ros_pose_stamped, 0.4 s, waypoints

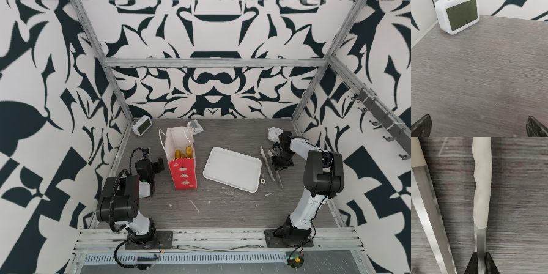R 332 -340 24, -1 0 -100, 5 -100 0, 7. L 373 356 60, 89 17 -42, 19 -98 0, 92. Camera -131 69 882, 63 -1 -78, -1 -100 1
right_pose: {position: {x: 0.3322, y: -0.3400, z: 0.0242}, orientation: {x: 1.000, y: 0.024, z: -0.006, w: 0.001}}
right_gripper: {position: 0.0071}
left_pose: {position: {x: 0.3732, y: 0.3557, z: 0.0604}, orientation: {x: -0.839, y: -0.081, z: -0.535, w: 0.050}}
left_gripper: {position: 0.0920}

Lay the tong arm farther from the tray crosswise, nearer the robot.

right_pose: {position: {x: 0.3288, y: -0.3381, z: 0.0581}, orientation: {x: 1.000, y: 0.024, z: -0.008, w: 0.000}}
right_gripper: {position: 0.0000}
left_pose: {position: {x: 0.3732, y: 0.3557, z: 0.0605}, orientation: {x: -0.839, y: -0.081, z: -0.535, w: 0.050}}
